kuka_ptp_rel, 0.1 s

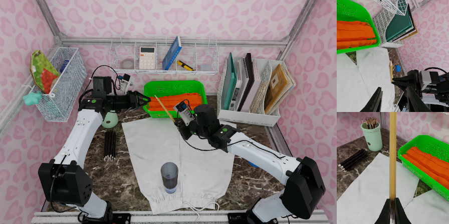R joints 39 86 67 -11 -7 -4, 344 6 232, 58 64 -50, 74 -67 -1, 9. L joints -5 90 88 -36 56 -25, 389 131 327, 37 -86 -34, -38 -48 79, 37. Camera -128 40 876, 64 0 -77, 0 -100 -1

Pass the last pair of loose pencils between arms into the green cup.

R: PTP_REL {A1 0.04, A2 -0.04, A3 -0.13, A4 0.13, A5 0.03, A6 0.02}
R: GRIP(0.0)
L: PTP_REL {A1 -1.34, A2 0.77, A3 -0.32, A4 2.11, A5 -0.98, A6 -1.28}
L: GRIP(38.2)
